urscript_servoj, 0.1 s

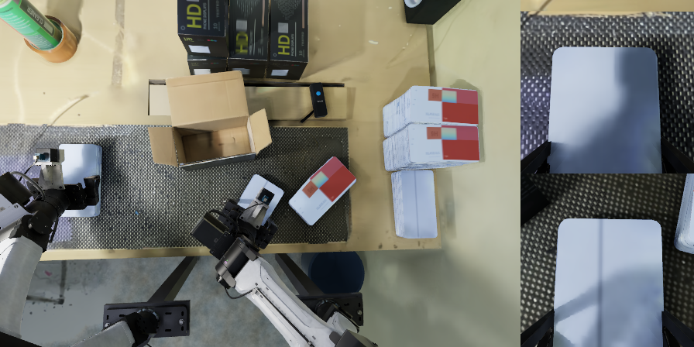R joints 51 104 59 -39 31 80, 268 -37 30, 44 -26 -86, -52 -85 -1, 90. L joints 33 102 53 -14 16 28, 356 402 27, 52 0 -85, 0 -100 0, 90. Camera 302 10 769, 9 -9 -99, -1 -100 9
servoj([0.8854, 1.8206, 1.0257, -0.6861, 0.5339, 1.4042]) # right
rq_move(12) # right
servoj([0.5708, 1.7857, 0.9327, -0.2367, 0.2873, 0.4920]) # left
rq_move(13) # left

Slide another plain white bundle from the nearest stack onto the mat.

servoj([0.8891, 1.8490, 1.0331, -0.6850, 0.5500, 1.4071]) # right
rq_move(110) # right
servoj([0.5687, 1.8015, 0.9279, -0.2451, 0.2756, 0.4878]) # left
rq_move(110) # left
